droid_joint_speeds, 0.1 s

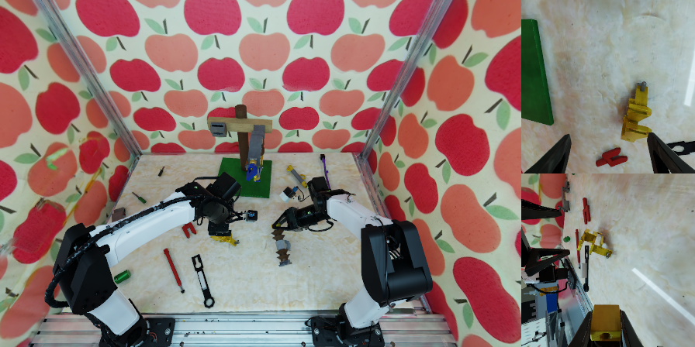R joints 10 97 60 -44 -56 -4, 281 -113 117, -5 83 -56, 29 -52 -80, 24. L joints -41 100 81 -54 -3 53, 295 59 126, 26 -14 -95, -96 5 -27, 75. Camera -59 -56 798, 65 0 -76, 0 -100 0

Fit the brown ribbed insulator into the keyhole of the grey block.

[0.00, -0.02, -0.03, 0.02, 0.00, 0.01, 1.00, -0.22, -0.11, -0.05, 0.07, -0.09, 0.53, 0.22]
